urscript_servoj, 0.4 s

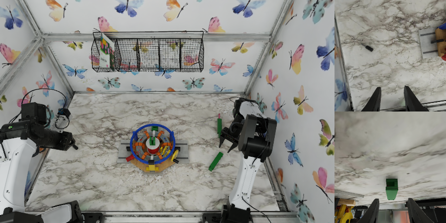R joints -14 131 101 -88 -11 22, 320 -347 52, -39 31 -87, -62 -78 0, 44. L joints 13 68 72 -72 10 21, 248 336 233, 41 -7 -91, -17 -99 -1, 35. Camera -122 -60 883, 63 0 -78, 0 -100 0
servoj([-0.2408, 2.2803, 1.7602, -1.5394, -0.1912, 0.3910]) # right
rq_move(135) # right
servoj([0.2339, 1.1882, 1.2599, -1.2534, 0.1758, 0.3749]) # left
rq_move(161) # left

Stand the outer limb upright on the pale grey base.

servoj([-0.2261, 2.2633, 1.6570, -1.4582, -0.2000, 0.4039]) # right
rq_move(137) # right
